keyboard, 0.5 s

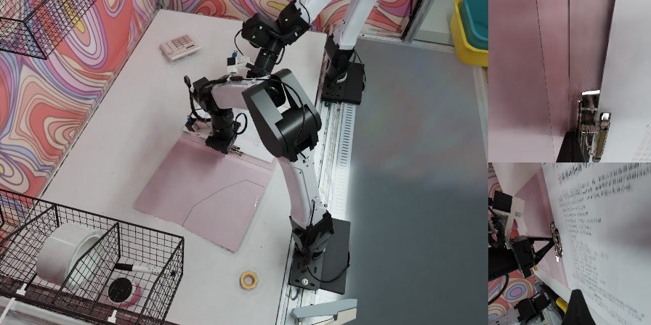R 14 727 660, -41 66 -64, 38 76 54, 0. L -60 794 512, 0 100 -2, 40 1 92, 0. Camera 810, 0 86 51, 100 0 0

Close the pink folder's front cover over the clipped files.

L> r28 s14 i2
